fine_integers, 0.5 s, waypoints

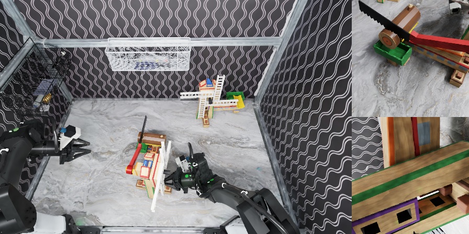R 193 -49 103, 7 91 -40, -19 -38 -91, 0. L 278 252 234, 30 -80 -52, -93 -36 2, 33. Camera -101 -108 914, 62 1 -79, 1 -100 -1
19302,-4868,10267,-19668,2349,541,0,27793,25211,23423,19320,-13053,10634,3284

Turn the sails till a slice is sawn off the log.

13295,-3911,12267,-19337,3662,-644,9,27805,25155,23348,19285,-13047,10635,3298
